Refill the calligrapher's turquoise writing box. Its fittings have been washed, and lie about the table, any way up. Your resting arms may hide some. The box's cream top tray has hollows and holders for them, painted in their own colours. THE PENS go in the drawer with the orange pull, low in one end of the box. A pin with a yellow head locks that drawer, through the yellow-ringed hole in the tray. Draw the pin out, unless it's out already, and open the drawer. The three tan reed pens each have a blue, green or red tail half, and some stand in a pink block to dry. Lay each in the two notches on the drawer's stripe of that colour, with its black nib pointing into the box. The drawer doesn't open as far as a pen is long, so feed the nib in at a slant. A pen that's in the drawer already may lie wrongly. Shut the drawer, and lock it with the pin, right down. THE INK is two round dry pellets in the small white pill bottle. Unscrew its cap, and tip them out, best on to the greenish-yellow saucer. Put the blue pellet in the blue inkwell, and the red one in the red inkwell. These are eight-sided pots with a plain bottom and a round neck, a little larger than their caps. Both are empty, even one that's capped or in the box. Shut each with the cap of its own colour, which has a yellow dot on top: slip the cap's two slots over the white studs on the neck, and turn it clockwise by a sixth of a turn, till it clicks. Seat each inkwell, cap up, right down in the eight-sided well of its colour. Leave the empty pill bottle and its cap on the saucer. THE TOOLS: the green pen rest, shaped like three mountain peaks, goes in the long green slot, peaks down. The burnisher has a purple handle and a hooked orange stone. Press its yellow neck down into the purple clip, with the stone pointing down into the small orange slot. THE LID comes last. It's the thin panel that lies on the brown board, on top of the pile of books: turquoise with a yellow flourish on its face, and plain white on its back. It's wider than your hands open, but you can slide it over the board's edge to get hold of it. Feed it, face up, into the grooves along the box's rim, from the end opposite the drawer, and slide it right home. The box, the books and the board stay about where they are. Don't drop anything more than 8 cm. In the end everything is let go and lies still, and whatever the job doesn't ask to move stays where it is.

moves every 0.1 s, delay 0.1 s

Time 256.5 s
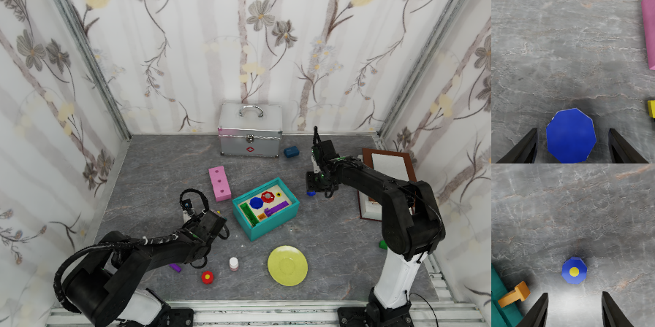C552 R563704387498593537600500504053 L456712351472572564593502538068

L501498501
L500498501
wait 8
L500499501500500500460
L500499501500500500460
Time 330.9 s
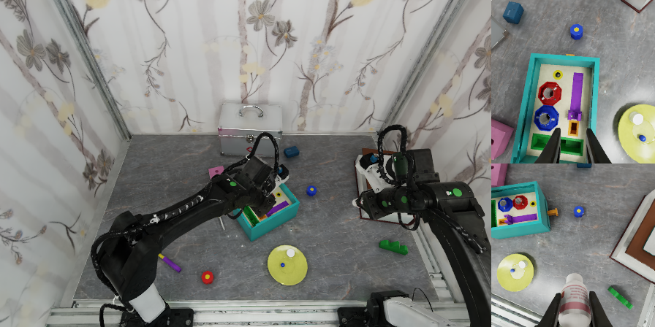C552 R578656343481586548593500537028 L519680350547582533548508413025

L494529415499545508500
L496545431495536502500
L501556446492528497500
L509557466492518494500
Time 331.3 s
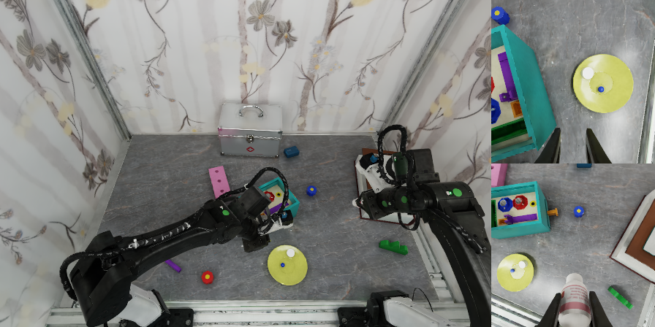C552 R578656343481586548593500537028 L515694325551586509511504401025

L516551479494512492500
L521535490497508492500
L519526496499506493500
L514514498500504495500
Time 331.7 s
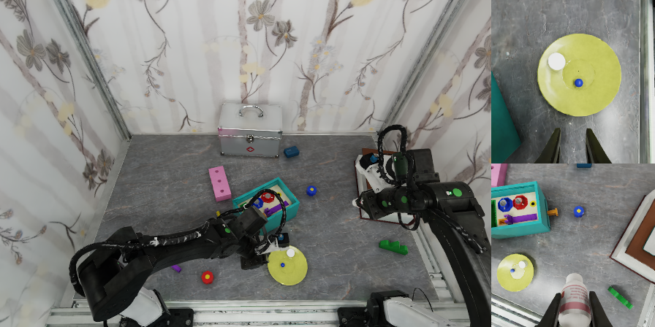C552 R578656343481586548593500537028 L518704322555584503505500400025

L510508498499503496500
L506508497498503499500
L503510496497503500500
L501511495497503501500
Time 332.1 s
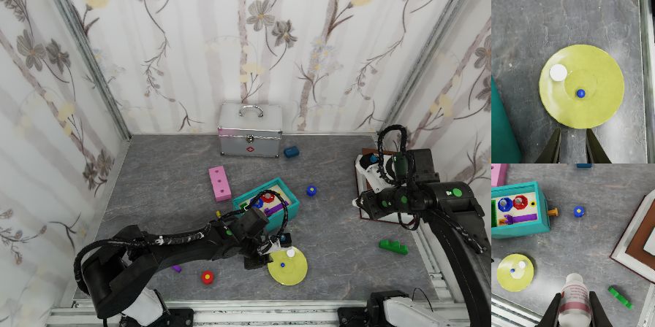C552 R578656343481586548593500537028 L520704323558581505504502400025

L501511495497503501500
L500510495497502501500
L499506496
L499503498
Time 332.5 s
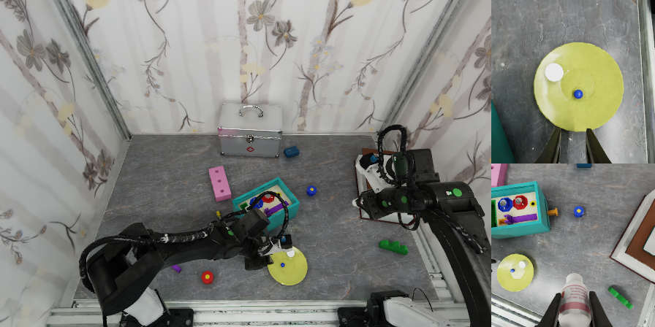C552 R578656343481586548593500537028 L520706321558582501503500400025

hold
hold
hold
hold
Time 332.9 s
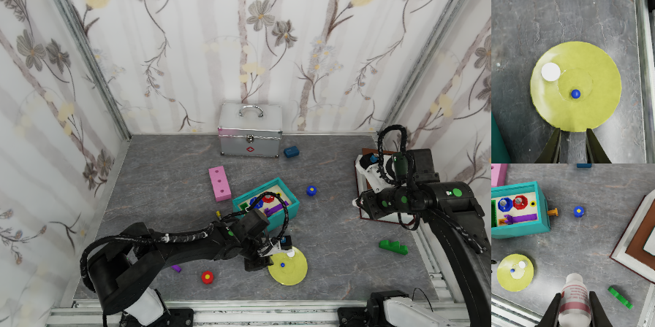C552 R578656343481586548593500537028 L520706321558582501502499400025

L511500500501500500500
L523499499501500499500
L529506500
L531508505503498497500
L525510509503497497500
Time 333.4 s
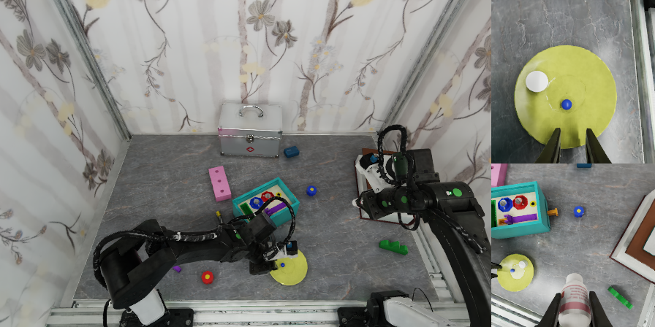C552 R578656343481586548593500537028 L526711319557582497498498400025

L520512509503496498500
L516507509503496498500
L514504509503496498500
L508502507502496499500
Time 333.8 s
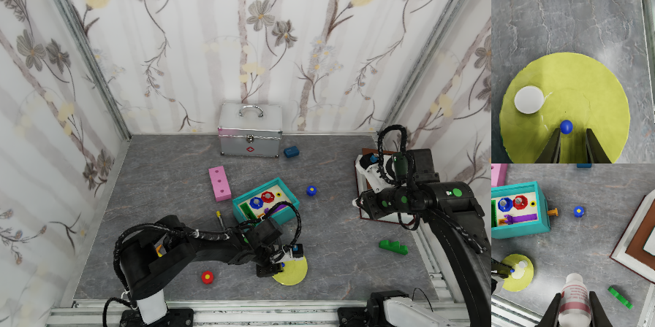C552 R578656343481586548593500537028 L530715319558581498499499400025

L505501506501497500500
L503500506501497501500
L502500505501497501500
L502500505501497501500
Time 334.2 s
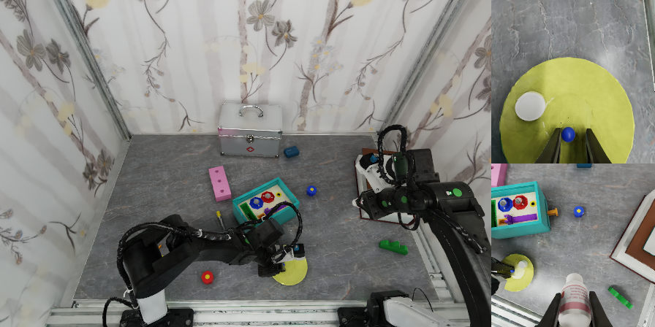C552 R578656343481586548593500537028 L531716319559581499500499400025

L502500505501497501500
L502500505501497501500
L501500504
L500500503
hold
